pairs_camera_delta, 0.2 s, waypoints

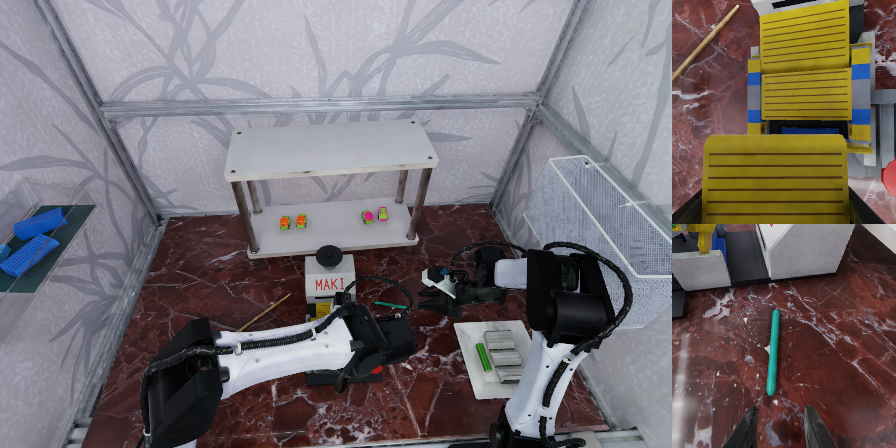R 227 198 905, -81 26 53, 19 -73 65, 28. L -12 268 721, -25 29 92, 97 12 22, 76. Camera 828, 0 -70 -72

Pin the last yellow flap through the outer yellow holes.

R: position x=-2 y=+8 z=-2 rotation rx=-2.9 ry=-1.0 rz=+1.0 grip=-1 | L: position x=+0 y=+0 z=+0 grip=-11
